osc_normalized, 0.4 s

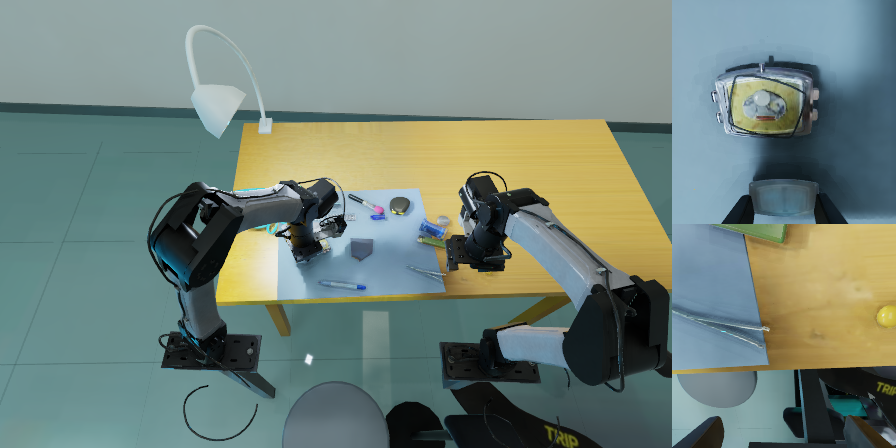R 189 -254 104, -1 1 -100, 1 -100 -1, 69. L 247 123 21, 0 1 -100, -87 -49 -1, 37. Camera -160 31 873, 50 1 -86, 4 -100 1

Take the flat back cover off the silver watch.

[0.000, 0.000, 0.000, 0.000, 0.000, 0.000, -0.52, -0.001, -0.003, 0.004, -0.003, -0.004, 0.000, 0.27]
